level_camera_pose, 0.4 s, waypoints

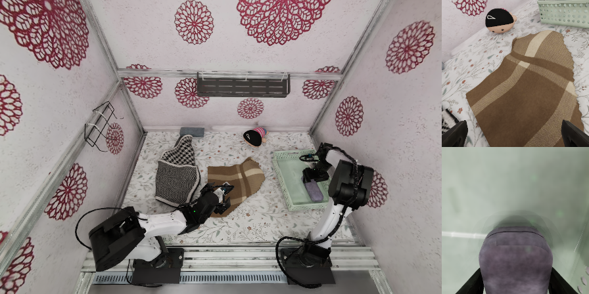R 497 865 491, 0 100 3, 100 -1 10, 61. L 10 783 384, 44 45 78, 73 34 -60, 92. Camera 902, 1 77 64, 100 -2 0
R624716373500600503600499510061 L503696346544545578573534440092

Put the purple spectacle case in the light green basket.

R625719371500600500600500509021 L502698346542547577572534440093
